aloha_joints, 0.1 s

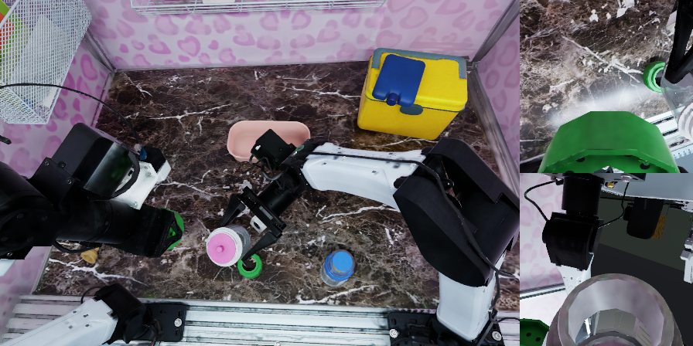R joints 47 116 75 -35 -80 95, 139 90 151, -69 70 -17, -68 -72 -15, 66. L joints -33 56 70 -87 4 -18, 134 202 233, 19 -21 -96, -29 -95 15, 68. Camera -4 -8 699, 46 9 -88, 4 -100 -8
[-0.579, 0.985, 1.222, -1.514, 0.071, -0.307, 0.73, 0.826, 2.021, 1.303, -0.609, -1.391, 1.652, 0.71]

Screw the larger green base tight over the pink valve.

[-0.846, 0.993, 1.311, -1.520, -0.096, -0.786, 0.29, 0.826, 2.021, 1.303, -0.609, -1.391, 1.652, 0.26]
